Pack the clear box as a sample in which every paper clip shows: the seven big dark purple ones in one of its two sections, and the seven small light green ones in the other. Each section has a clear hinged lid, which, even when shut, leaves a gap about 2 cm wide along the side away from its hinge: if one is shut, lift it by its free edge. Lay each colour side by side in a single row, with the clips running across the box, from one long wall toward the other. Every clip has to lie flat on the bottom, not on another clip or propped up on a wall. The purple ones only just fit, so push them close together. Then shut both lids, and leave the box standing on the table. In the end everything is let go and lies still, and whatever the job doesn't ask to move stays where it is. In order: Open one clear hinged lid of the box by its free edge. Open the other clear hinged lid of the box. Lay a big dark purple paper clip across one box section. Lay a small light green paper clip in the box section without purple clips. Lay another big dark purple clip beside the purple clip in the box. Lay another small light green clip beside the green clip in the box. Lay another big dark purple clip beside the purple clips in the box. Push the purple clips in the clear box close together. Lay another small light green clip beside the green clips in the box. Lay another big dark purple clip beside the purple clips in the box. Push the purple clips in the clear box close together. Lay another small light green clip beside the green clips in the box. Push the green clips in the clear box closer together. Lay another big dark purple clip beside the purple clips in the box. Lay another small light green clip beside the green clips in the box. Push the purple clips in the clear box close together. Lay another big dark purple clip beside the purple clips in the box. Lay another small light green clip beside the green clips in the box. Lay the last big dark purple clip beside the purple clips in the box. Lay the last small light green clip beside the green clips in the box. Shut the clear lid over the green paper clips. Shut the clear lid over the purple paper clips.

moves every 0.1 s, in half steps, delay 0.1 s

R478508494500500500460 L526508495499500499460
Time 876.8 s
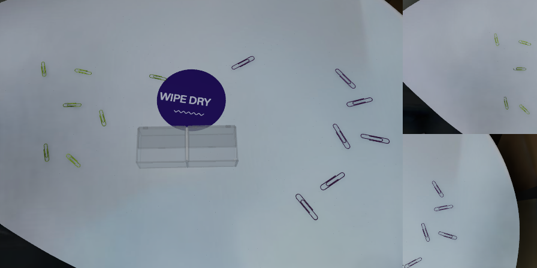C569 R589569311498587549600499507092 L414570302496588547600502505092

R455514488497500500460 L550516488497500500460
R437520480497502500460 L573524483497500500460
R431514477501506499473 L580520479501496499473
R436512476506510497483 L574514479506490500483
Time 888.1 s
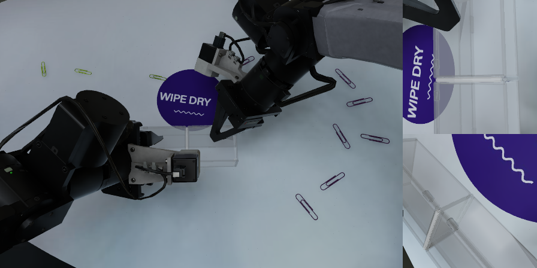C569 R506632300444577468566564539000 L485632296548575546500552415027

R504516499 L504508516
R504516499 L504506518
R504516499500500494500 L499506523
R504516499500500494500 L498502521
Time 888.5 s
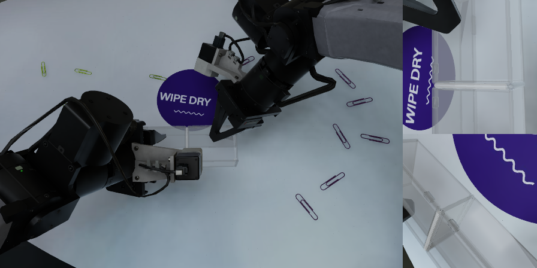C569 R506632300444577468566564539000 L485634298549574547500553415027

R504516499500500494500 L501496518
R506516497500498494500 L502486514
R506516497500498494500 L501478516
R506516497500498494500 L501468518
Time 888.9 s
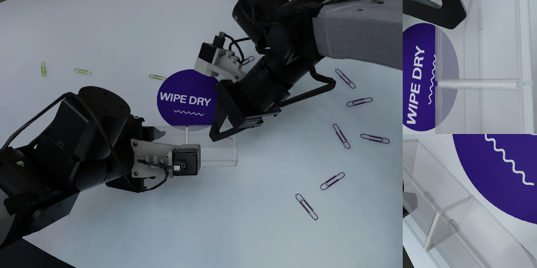C569 R506632300444577468566564539000 L485635299549574547501553415027

R506516497500500494500 L501460518
R506516497500500494500 L501458518
R506516497499500493500 L502456520
R507516496499498493500 L499456523
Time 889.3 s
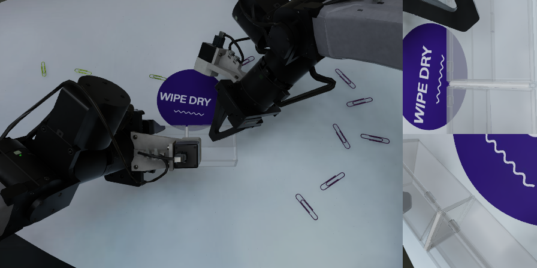C569 R506632300444576469565565539000 L485632301549575546500552415027

R507516496499498493500 L499458523
R507516496499498493500 L500462520
R507516496499500493500 L500466520
R507516496499500493500 L501468521
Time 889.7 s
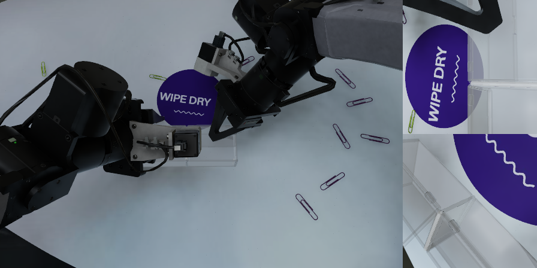C569 R505632300444576469565565539000 L485630304548574546501553415027

R507516496499500493500 L501470524
R507516496499498493500 L501474518
R507516496499498493500 L501482513
R507516496499498493500 L500488508
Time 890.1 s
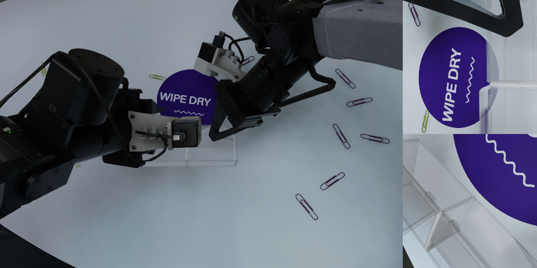C569 R505632300444576469565565539000 L485627306549573547501554416027

R507516496499500493500 L498488507
R507516496499500493500 L498488507
R507516496499500493500 L501488507
R507516496499498493500 L500490506
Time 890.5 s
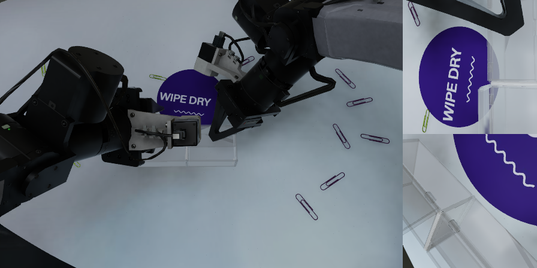C569 R505632300444576469565565539000 L485626306549574547501553415027

R507516496499498493500 L500494503
R507516496499500493500
R507516496499500493500
R507516496499500493500
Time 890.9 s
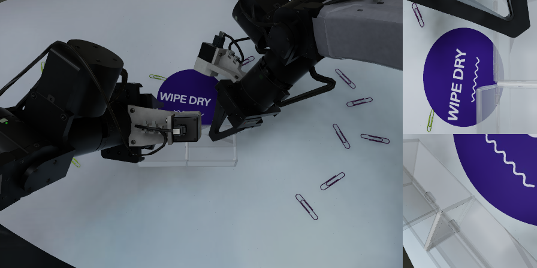C569 R505632300444576469565565539000 L485625307549574546500553415027

R507516496499498493500
R507516496499498493500
R507516496499498493500
R507516496499500493500 L501498510
R507516496499500493500 L501498516
R507516496499500493500 L501502524
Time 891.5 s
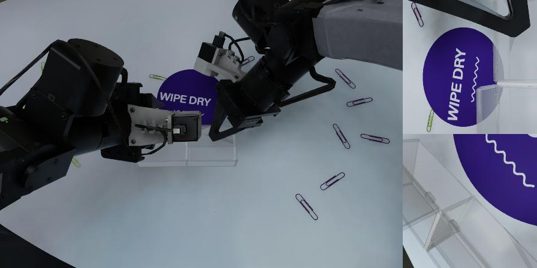C569 R505632300444576469565565539000 L485625308549574546500553415027

R507516496499498493500 L501504527
R507516496499498493500 L500504520
R507516496499498493500 L502504517
R507516496499500493500 L504504516
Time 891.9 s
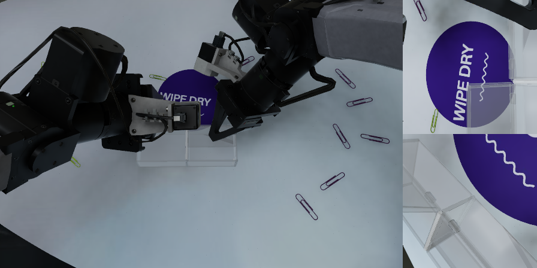C569 R505632300443576469565565539000 L485627311548575546500552414027

R507516496499500493500 L505504520
R507516496499500493500 L507504521
R507516496499498493500 L508502523507500496500
R507516496499498493500 L509498521509500495500
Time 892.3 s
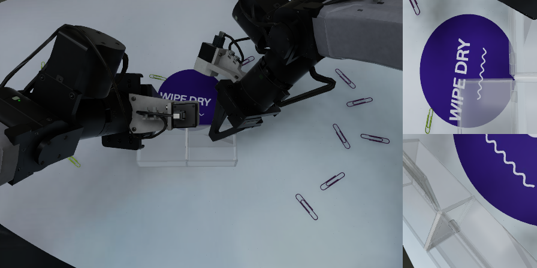C569 R505632300443576469565565539000 L484629312547577544500550413027

R507516496499498493500 L509496519509500495500
R507516496499500493500 L509494519509500495500
R507516496499500493500 L510492516509500495500
R507516496499500493500 L507492513507500496500
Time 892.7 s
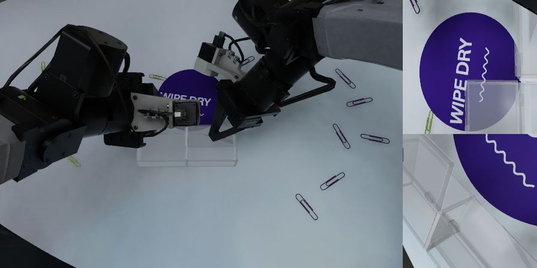C569 R505632300443576469565565539000 L484631313547577544500550413027

R507516496499498493500 L507490513507500496500
R507516496499498493500 L507490513507500496500
R507516496499500493500 L507490513507500496500
R507516496499500493500 L507490510507502496500
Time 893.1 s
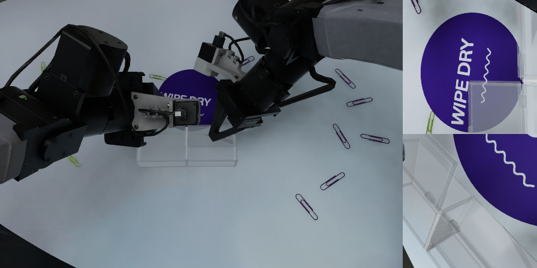C569 R505632300443576469565565539000 L484630314547576545500551414027

R507516496499500493500 L504494507
R507516496499498493500 L503496503
R507516496499498493500
R507516496499498493500
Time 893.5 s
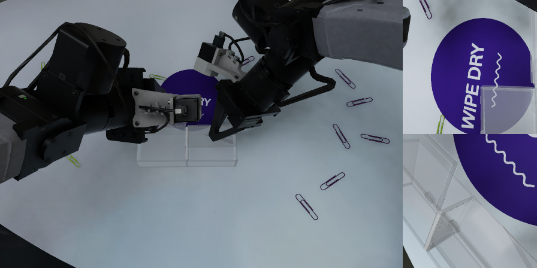C569 R505632300443576469565565539000 L485629315549574547501553415027

R507516496499500493500 L499504496
R507516496499500493500 L499504496
R507516496499500493500 L499504496
R507516496499498493500 L497504497
R507516496499498493500 L497504497
R507516496499500493500 L497504497
R507516496499500493500 L497504497
R504486499499500493500 L497480494
R500456500499498493500 L497456491
R500430500499498493500 L498440483
R500406500 L501424477
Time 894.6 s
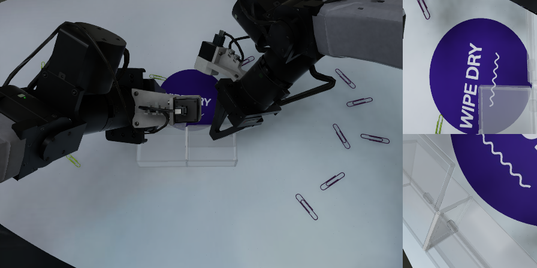C569 R506631301445578470567563540000 L485628315549574546500553415027

R499402490511492503526 L484432474489490494474
R500408483522484509526 L465450475473480492474
R499408479536478512518 L453464471459472489491
R496404476543472517500 L444468470454468486500
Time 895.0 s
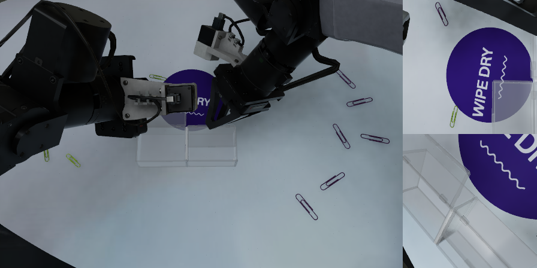C569 R506625304448581474568558544025 L483619313549574546505550414000

R494416473549468517500 L447470465452466485500
R491430479550466518500 L453472459451466483500
R490444484553466518500 L460478458449466485500
R486450491556466518500 L463482458449466485500
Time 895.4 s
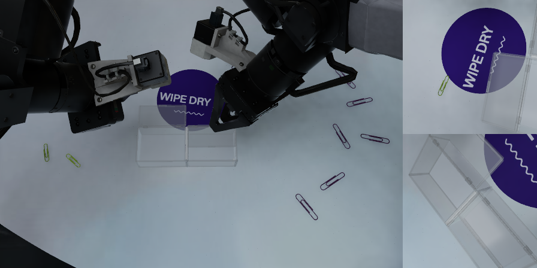C569 R508619301448584483560550562026 L475616312547579539523531408000

R483450494559466518500 L467486457451464486500
R480446497562464518500 L471490458449464487500
R480444500562464518500 L477490458448464489500
R479442501563464517500 L483490461448462489500
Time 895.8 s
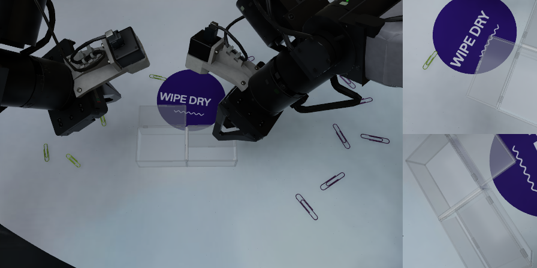C569 R508620299449586494549536579026 L470615308547583530540511409000

R479444501563466517500 L490498460446462490500
R479444501563464514500 L493504457444460493500
R480442502563466514500 L500504459442460494500
R477440505565466513500 L504500460445458494500
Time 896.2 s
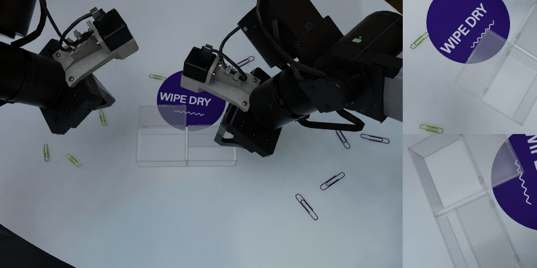C569 R509621297449586506536516592026 L469614306546586522555491417000

R479442504563466511500 L511498462445458497500
R476440504563464511500 L517498459446458499500
R477444505563466509500 L524498461445458500500
R477446505563466509500 L531498457445458500500
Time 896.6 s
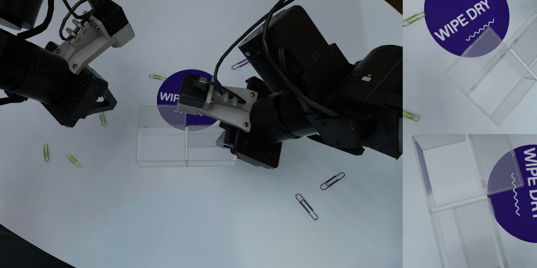C569 R509621297448584518522493597026 L470614304545588513570474433000

R477456505565466507500 L536506457449456502500
R476462506565468507500 L539512457455454502500
R474466508558464506500 L542524460459452500500
R471464511551464507500 L542534466462450501500
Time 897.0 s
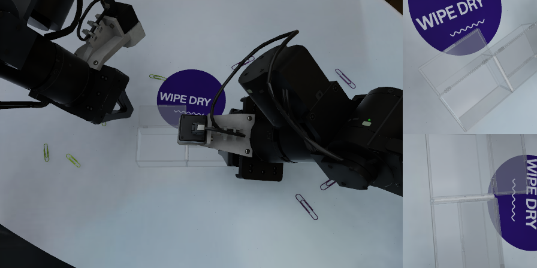C569 R509625295449581528506471595026 L477615301545589505580463453000

R470452515539470509500 L528534474470462504500
R469458511534472509500 L526540478473464504500
R470464506531472509500 L524536485479468504500
R474474502528472506500 L524538485482470504500
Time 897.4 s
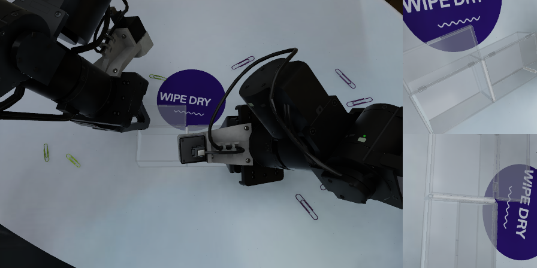C569 R509626297447578533494457590026 L482618299545589503586457473000

R475478499524474505500 L520536486483474505500
R472472502520480509500 L510534490484476507500
R472468502515484510500 L502532490486478505500
R475464499512488510500 L496534490486478505500
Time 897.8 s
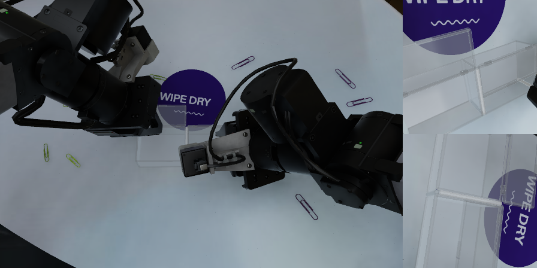C569 R509629297446577534486452586026 L486621298546589502588455486000

R475462499511490512500 L493534487486480508500
R476464498508492512500 L495532489486480508500
R476464498508492512500 L495528489487484507500
R479466498507494510500 L493524487490488507500
